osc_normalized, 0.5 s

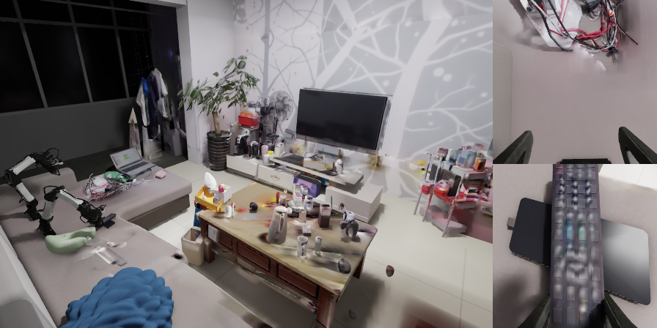R 319 -447 39, 50 26 -83, 42 -90 -3, 46. L 273 242 324, 49 0 -87, 2 -100 1, 81. Camera -313 -2601 1367, 71 59 -39, 64 -77 0

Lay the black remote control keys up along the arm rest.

[0.021, 0.085, 0.249, -0.118, -0.079, 0.011, 0.97, 0.247, -0.294, -0.152, -0.156, 0.074, 0.379, -0.70]
